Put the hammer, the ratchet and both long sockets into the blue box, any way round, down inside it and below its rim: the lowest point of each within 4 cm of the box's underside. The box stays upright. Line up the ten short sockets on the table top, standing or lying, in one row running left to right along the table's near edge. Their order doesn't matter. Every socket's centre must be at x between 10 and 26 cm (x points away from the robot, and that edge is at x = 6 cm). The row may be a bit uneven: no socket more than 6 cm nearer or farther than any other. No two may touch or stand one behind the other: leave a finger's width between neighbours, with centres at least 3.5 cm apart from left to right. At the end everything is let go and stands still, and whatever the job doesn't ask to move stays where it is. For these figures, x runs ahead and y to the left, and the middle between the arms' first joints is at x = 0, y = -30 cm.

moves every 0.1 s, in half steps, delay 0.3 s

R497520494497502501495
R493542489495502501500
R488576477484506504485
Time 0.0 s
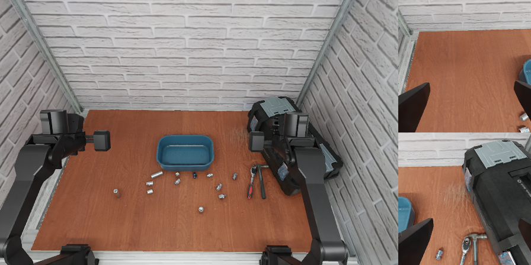C551 R563652367503563577600500497087 L409652371500565576600500499087

R485602470475510506488
R480622463465516507473
R480628460460518509485
R481628458460520509474
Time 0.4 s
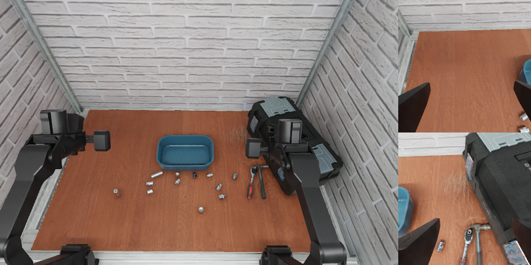C551 R561662364503569572600501494067 L409652371500565576600500499087

R481628458459522506495
R480618463466518506492
R483606466473514503507
R488578477483508501500
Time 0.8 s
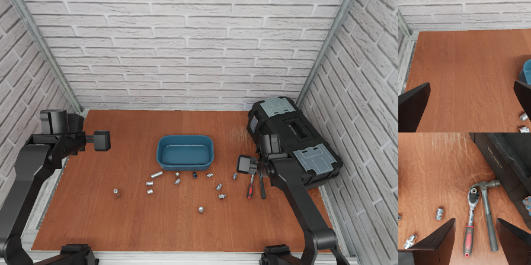C551 R557687355507586551598503481033 L409652371500565576600500499087

R489552484490504501500
R497524494
R498508499
hold
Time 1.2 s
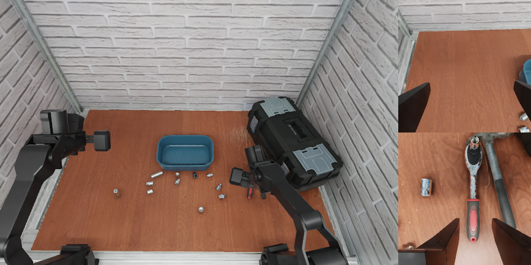C551 R554705349509593535596501471033 L409652371500565576600500499087

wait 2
R502516508
R505532515
R507544516
R506542517
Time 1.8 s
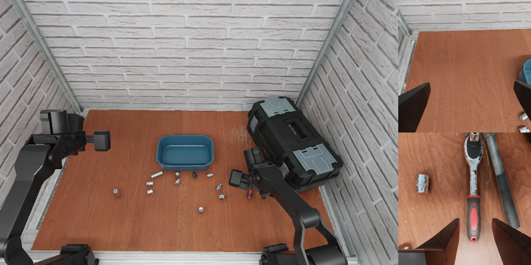C551 R554708348510594534596501471033 L409652371500565576600500499087

R504534514
R503526511
R503518506
R501514503
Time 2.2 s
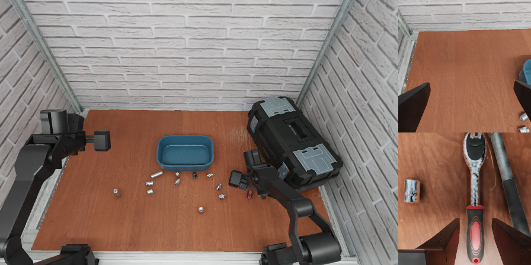C551 R555715351510594534596501471033 L409652371500565576600500499087

R502508501501500498467
R500504500501500498467
R500502500500500500481
R501502498500500500484
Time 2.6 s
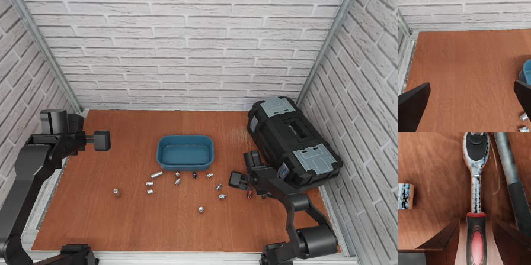C551 R555718353510594534596501471033 L409652371500565576600500499087

R500502500500500500484
R500502500500500500484
hold
hold
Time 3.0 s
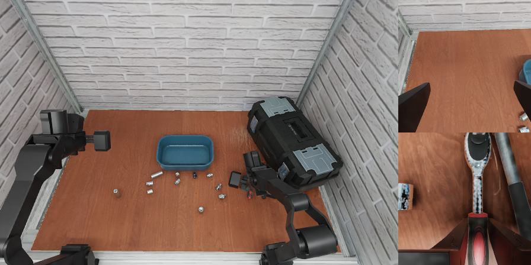C551 R555719353510593535596501471016 L409652371500565576600500499087

R499484495
R497466489
R479434499498492499490
R461412512498484499490
R429408537494464499490
R409416555490450497490
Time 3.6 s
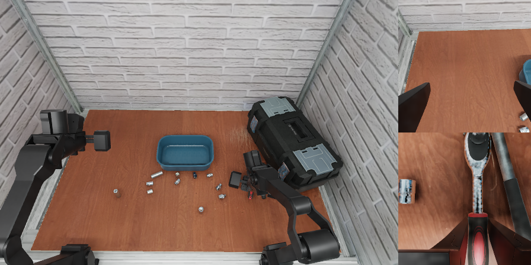C551 R555717351510594534596500471016 L409652371500565576600500499087

R394430570490432497490
R390442572490424497490
R386456574492416498490
R382466574496414500490
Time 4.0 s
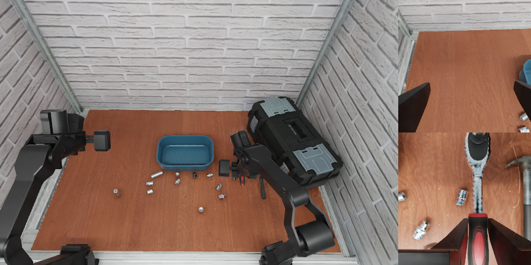C551 R541698360503595530600498498016 L409652371500565576600500499087

R379482575501414503490
R379492575504414505490
R381512571514422508490
R380530569519430511490
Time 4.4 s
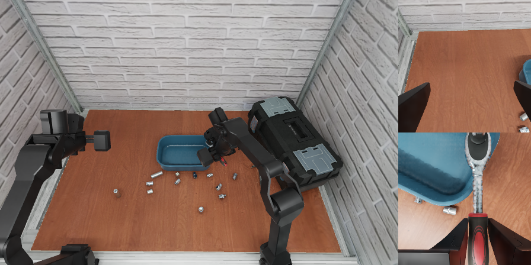C551 R519691375488597522585498553016 L409652371500565576600500499087

R408558553515446509490
R435576536510458503490
R468578518498480499490
R489566507490494494490
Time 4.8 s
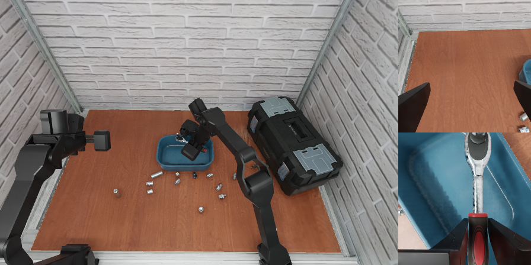C551 R496697389472594519548497588016 L409652371500565576600500499087

R497544501491500495490
R499532502
R497522501498500499490
R499514502
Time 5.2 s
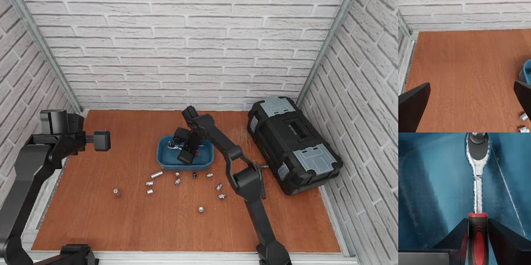C551 R490712392471595513535498594016 L409652371500565576600500499087

R499504502500500500514
R500500500500498500513
R499496502500498500512
R499496502
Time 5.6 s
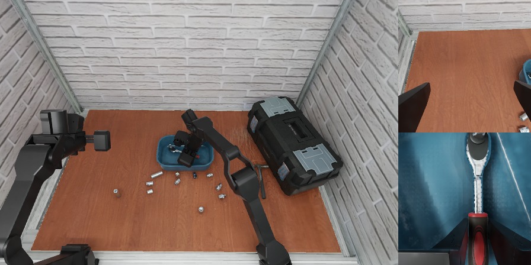C551 R490716392472595511535500593016 L409652371500565576600500499087

hold
hold
hold
hold
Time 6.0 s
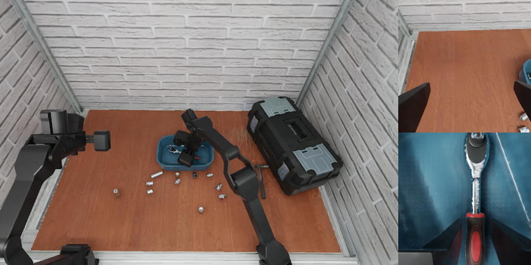C551 R490716393472595511535500594028 L409652371500565576600500499087

hold
R501482498
R501466498
R529444494502496497500
R557432487501494491500
R594438479501486482500
R616448476503480476500
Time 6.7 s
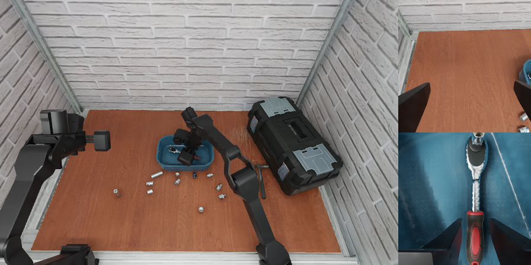C551 R491712392472595511535500594028 L409652371500565576600500499087

R632470474499474469500
R635478473499472467500
R636490471497470466494
R637498472495468465494
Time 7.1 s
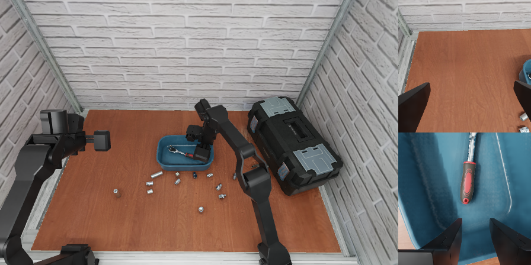C551 R506701389480597509526496597028 L409652371500565576600500499087

R636508474493470468500
R636514474492472470500
R621526476494478475500
R606536482495482481500
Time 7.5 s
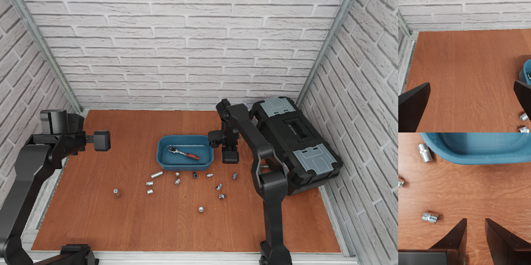C551 R533697384500600505504495600018 L409652371500565576600500499087

R571540491495488488500
R540538496497492494500
R514522499
R504508500
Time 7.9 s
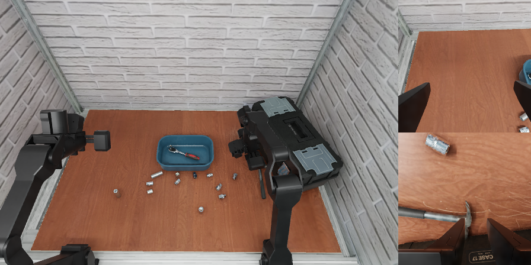C551 R559702379517599502485500599022 L409652371500565576600500499087

hold
hold
hold
hold
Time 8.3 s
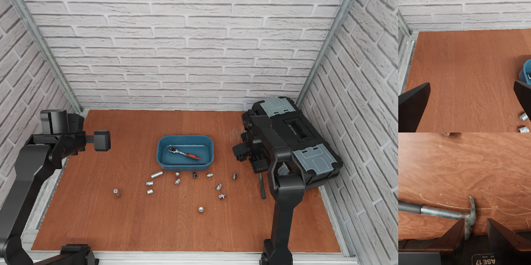C551 R562706379518598502483501599022 L409652371500565576600500499087

R504518500
R507536500
R509546501500498500500
R511546502
R506538501
R504528500
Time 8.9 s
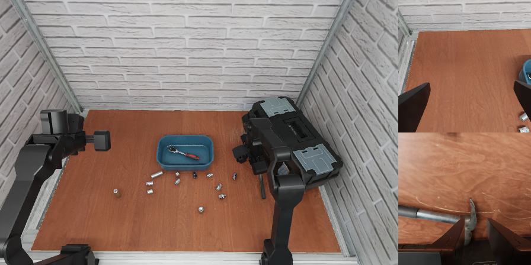C551 R562710379518598502483501599022 L409652371500565576600500499087

R504518500
R504516500
R503508499498498499478
R501504498498498499478
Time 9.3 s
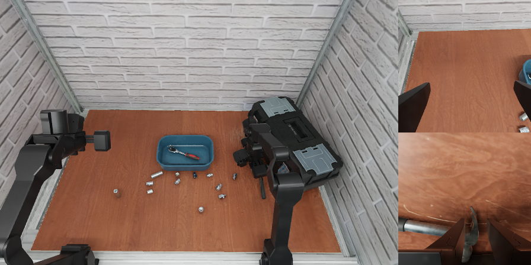C551 R564717379518598502483501598022 L409652371500565576600500499087

R500502500500500500492
hold
hold
hold
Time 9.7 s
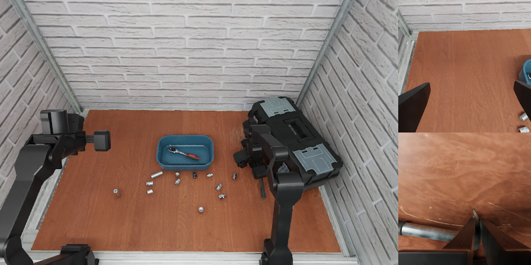C551 R564718379518598502482502598004 L409652371500565576600500499087

hold
R497484498
R492466498
R467436504506510501496
R447414508510518503496
R414406516518540508496
R400408520523560512496
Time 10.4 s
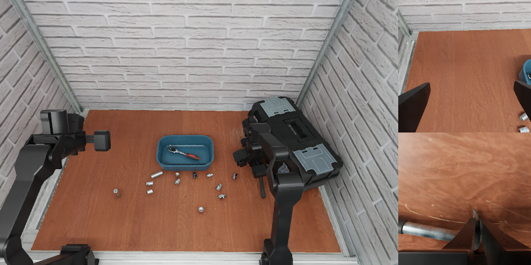C551 R563715379518598502483501598004 L409652371500565576600500499087

R384418524529576517496
R378430525531582523496
R371448530531584526496
R368460534531586530496
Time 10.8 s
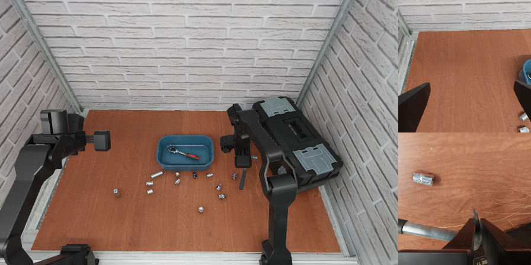C551 R546697382515598509514489598004 L409652371500565576600500499087

R374490532532574533496
R382516530533562534496
R418556524517542519496
R450580514498528508496
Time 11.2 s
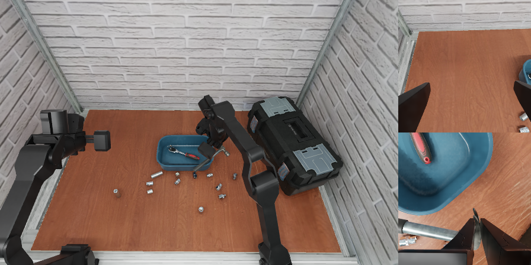C551 R523689387510597521562477575004 L409652371500565576600500499087

R482578508493512500496
R494566503
R499546502
R499532502500500500496
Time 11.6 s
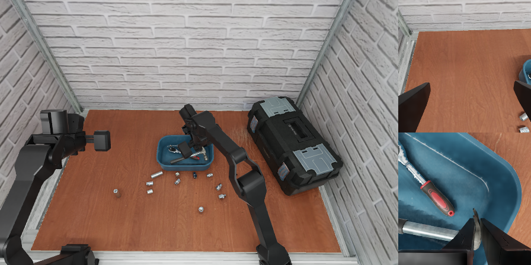C551 R505700391506595530586480548004 L409652371500565576600500499087

R499520502
R499512502
R500508500500500500514
R500502500500500500513
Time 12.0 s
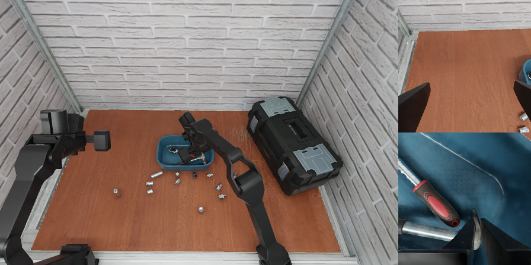C551 R505711391507596528586480546004 L409652371500565576600500499087

R500500500500500500512
hold
hold
hold
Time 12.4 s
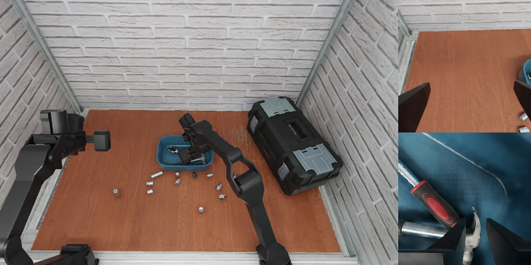C551 R505712391507596528586480546019 L409652371500565576600500499087

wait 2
R500482500
R501464498
R504442470504514516514
R508430440509526531514
R522446404508530537511
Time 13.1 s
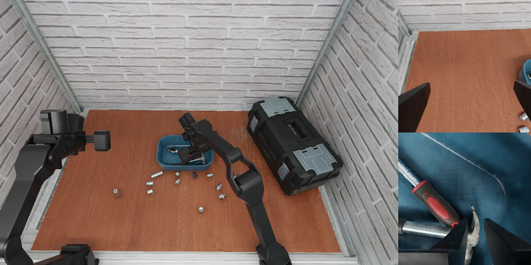C551 R505711391507596528586480546017 L409652371500565576600500499087

R533466385507526535500
R542508394504514521500
R544536414500506507500
R530548453
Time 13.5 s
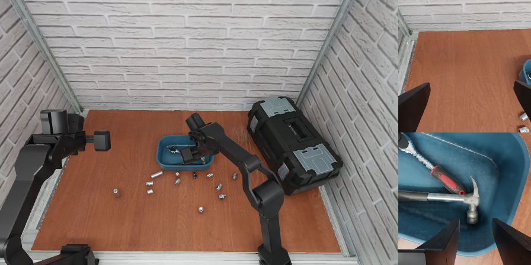C551 R508699377494594533595495531034 L409652371500565576600500499087

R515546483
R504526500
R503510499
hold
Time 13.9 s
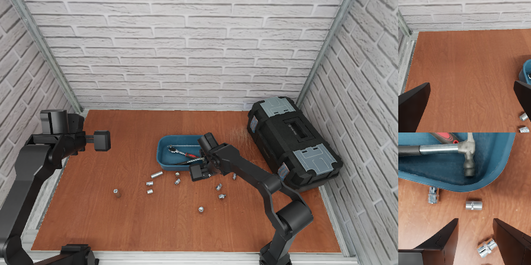C551 R514705363490593534596501527035 L409652371500565576600500499087

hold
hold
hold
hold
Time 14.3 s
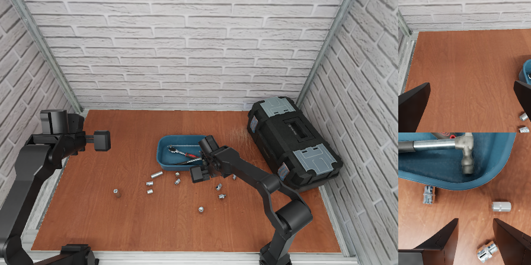C551 R515707363490593534597501526035 L409652371500565576600500499087

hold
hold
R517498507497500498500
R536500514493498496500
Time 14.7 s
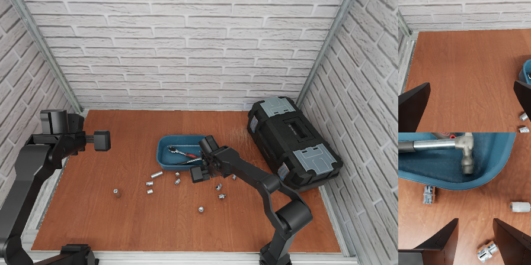C551 R515707363490593534597501526035 L409652371500565576600500499087

R561498522484500495500
R575500526476500493500
R564498522481500496500
R546500516489500496500
R519500507
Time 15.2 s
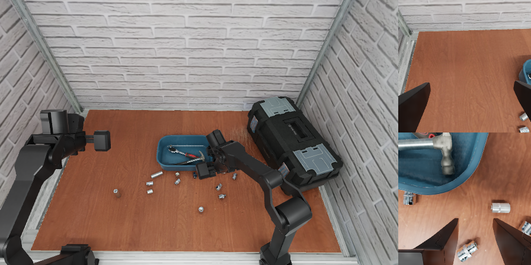C551 R521707365492595530596500526035 L409652371500565576600500499087

R507498504
hold
hold
hold
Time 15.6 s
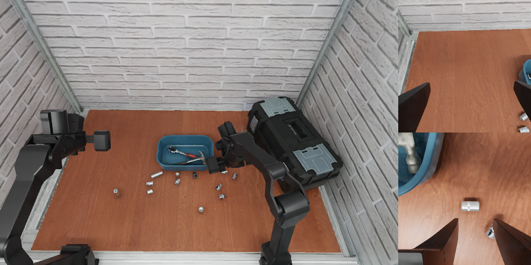C551 R531707369495598520597500526035 L409652371500565576600500499087

R498518503
R496536507
R496546507
R496544507
R498536508
R499528506
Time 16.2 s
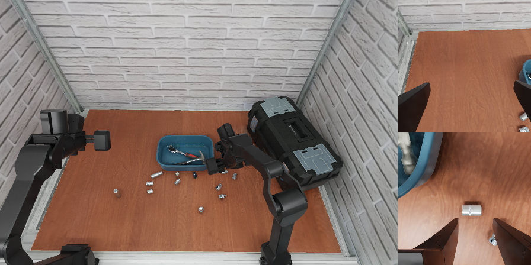C551 R530711370495598520597500526035 L409652371500565576600500499087

R499520502
R499516502
R500510500499500502465
R500504500499500502465
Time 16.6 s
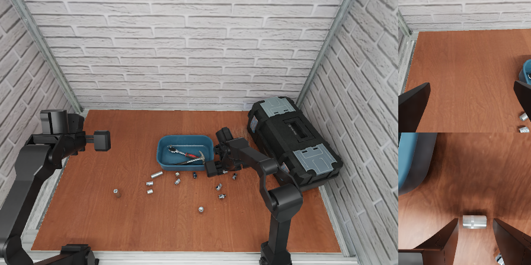C551 R530717371495598520596500526035 L409652371500565576600500499087

R500500500500500500478
R501500498500500500481
R501500498500500500481
R501502498500500500481
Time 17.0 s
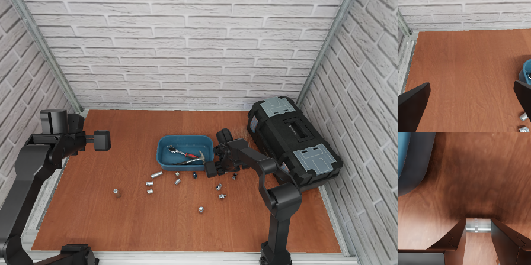C551 R530719371494598520596501526020 L409652371500565576600500499087

hold
R501486494
R504470486
R511462451
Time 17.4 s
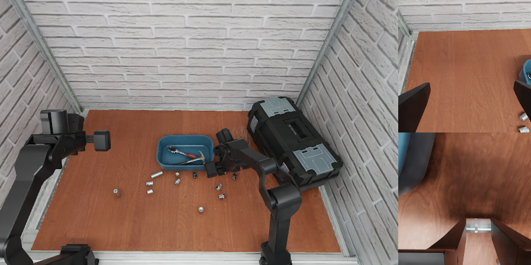C551 R530719371494598520596501526020 L409652371500565576600500499087

R518464418500498500490
R527478384500494500490
R532486372500494500490
R529500373500494500490
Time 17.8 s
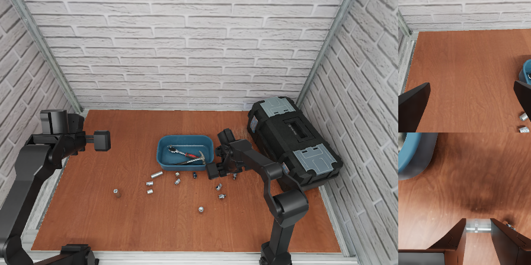C551 R531714367494598520596501527020 L409652371500565576600500499087

R526508381
R521518410500496500490
R514524436
R507526469
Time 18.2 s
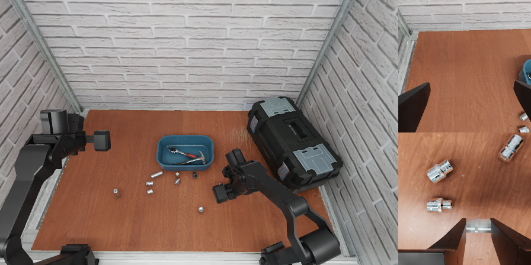C551 R537711340493598519595501531020 L409652371500565576600500499087

R502528489
R502522501
R502516501
R500508500500500500514
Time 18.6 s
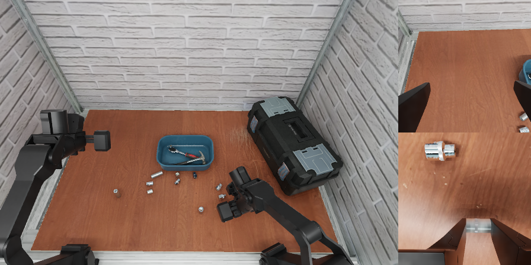C551 R540716328493598519595501532020 L409652371500565576600500499087

R499504502502500501514
R499502502502500501513
hold
hold
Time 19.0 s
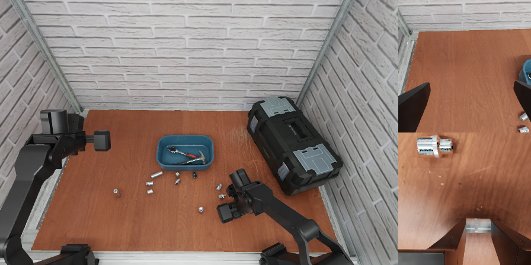C551 R540719328493598519595501532020 L409652371500565576600500499087

hold
hold
hold
R500482500
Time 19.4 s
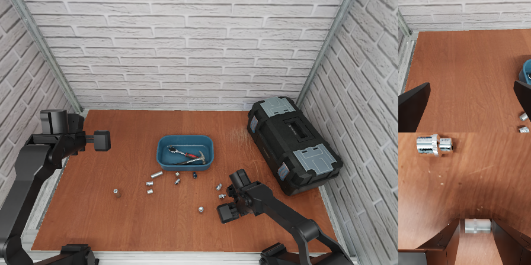C551 R540719328493598519595501532032 L409652371500565576600500499087

R500468500
R480452518494502499500
R462444536486504496500
R446454556478506494506
R439472564472508493506
R448488553480506495500
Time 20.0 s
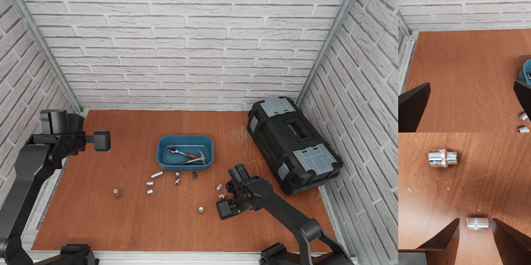C551 R539714329493598518595501532032 L409652371500565576600500499087

R463494539488504497500
R483500518495502497500
R494498506
hold
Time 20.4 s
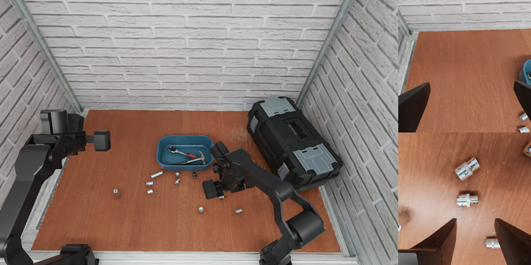C551 R527707341498600502596501527038 L409652371500565576600500499087

hold
hold
R498520499500492500500
R497536498500486500500
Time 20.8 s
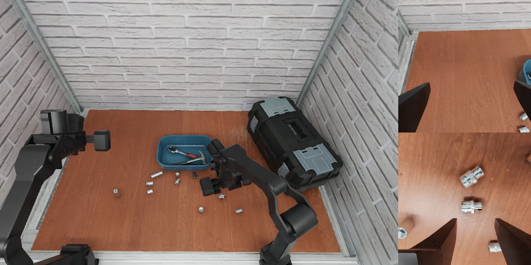C551 R526706343499600501596501526038 L409652371500565576600500499087

R497546498500484500500
R498544499500486500500
R501538498498492499500
R500528500
R500520500
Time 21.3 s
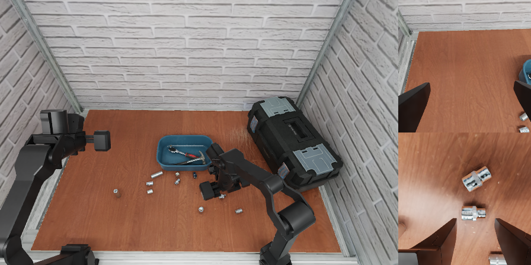C551 R526713343499600501594501534038 L409652371500565576600500499087

R500514500
R500508500500500500462
R500504500500500500462
R500502500500500500475
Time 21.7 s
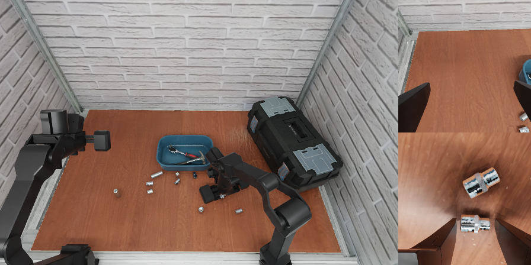C551 R526718343499600500593501537038 L409652371500565576600500499087

R499502497500500500477
R499502497500500500477
R501502498500500500477
hold
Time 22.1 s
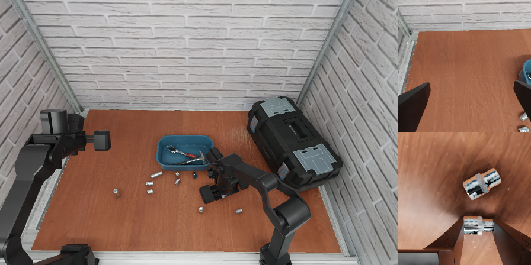C551 R526719343499600501593501537024 L409652371500565576600500499087

R500488496
R501472491
R505468464500474500490
R510474436500450500490
